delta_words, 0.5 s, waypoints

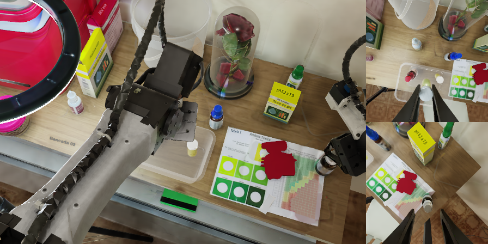R 285 667 296, -19 90 39, 90 0 45, 48. L -23 653 342, 7 90 43, 99 -1 -12, 22. Camera 777, 0 89 46, 100 0 0

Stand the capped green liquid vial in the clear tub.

R right 3 down 42 near 3 tipnear 1 close 1 L right 1 down 74 away 3 tipnear 1 close 11
